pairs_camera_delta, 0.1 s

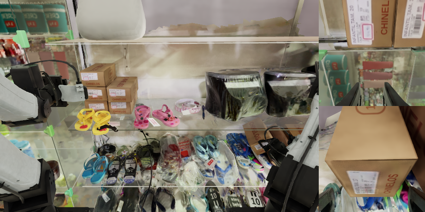R 470 186 754, -14 -12 98, 66 73 19, 77. L -334 -79 623, 0 -40 92, 0 92 40, 25. Camera 336, -1 -91 -41

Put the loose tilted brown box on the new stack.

R: position x=+5 y=-7 z=+9 rotation rx=+0.2 ry=+0.4 rz=+0.2 grip=-1 | L: position x=+0 y=+0 z=+0 rotation rx=+0.1 ry=+0.0 rz=+0.0 grip=-1
